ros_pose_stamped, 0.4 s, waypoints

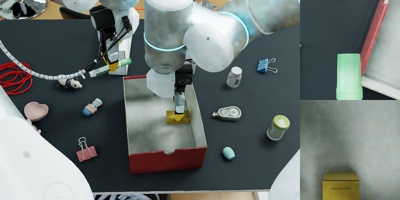R 685 -47 46, -1 -1 -100, 100 1 -1, 38. L 756 144 159, 0 0 -100, -89 -46 0, 17. Camera 91 41 843, 62 -1 -78, 0 -100 1
right_pose: {position: {x: 0.6847, y: -0.0474, z: 0.0460}, orientation: {x: 0.702, y: 0.712, z: -0.007, w: 0.002}}
right_gripper: {position: 0.0376}
left_pose: {position: {x: 0.7564, y: 0.1437, z: 0.1585}, orientation: {x: -0.853, y: 0.522, z: 0.001, w: 0.001}}
left_gripper: {position: 0.0169}

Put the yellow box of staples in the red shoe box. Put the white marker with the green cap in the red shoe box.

right_pose: {position: {x: 0.6897, y: -0.0824, z: 0.1435}, orientation: {x: 0.696, y: 0.718, z: -0.004, w: 0.000}}
right_gripper: {position: 0.0410}
left_gripper: {position: 0.0000}
